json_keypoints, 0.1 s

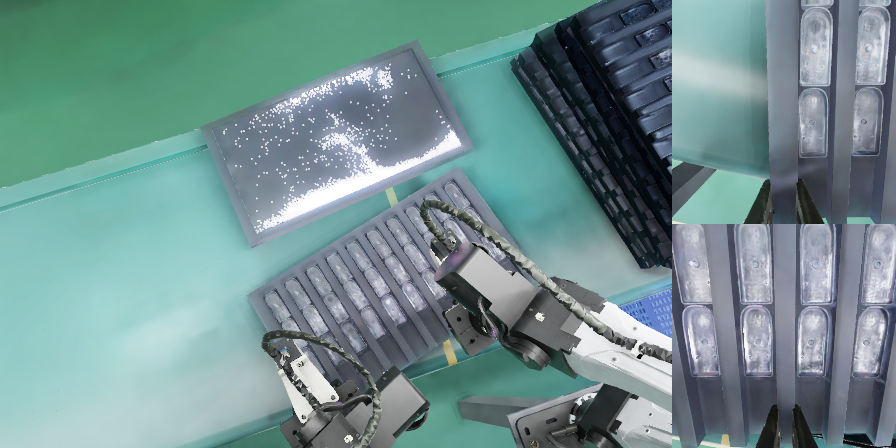R 191 -142 28, 23 5 -97, 25 -97 0, 11. L 136 88 30, 32 10 -94, 26 -97 -1, 18. Camera 143 60 860, 25 -8 -96, -31 -95 0
{"right": {"points": [163.2, -149.0, 144.6, 186.8, -127.6, 27.9, 194.5, -157.3, 28.0]}, "left": {"points": [98.0, 76.1, 143.0, 141.0, 69.4, 29.6, 131.4, 105.9, 30.1]}}

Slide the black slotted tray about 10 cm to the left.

{"right": {"points": [163.5, -137.1, 147.7, 187.4, -116.9, 31.0, 194.5, -144.1, 31.1]}, "left": {"points": [96.3, 89.3, 142.9, 139.5, 83.4, 29.6, 130.3, 117.7, 29.9]}}
